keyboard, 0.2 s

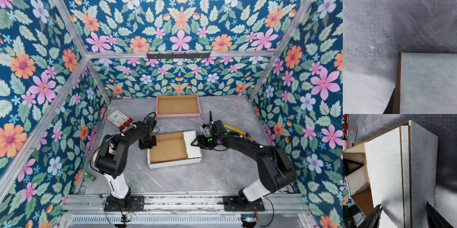R 139 836 403, -66 74 15, 75 66 7, 64. L -156 886 411, -1 100 1, 99 1 14, 10. Camera 910, -1 79 61, 100 2 0

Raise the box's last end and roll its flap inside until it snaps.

R> d1 f6 l7 x10 L> r1 x10
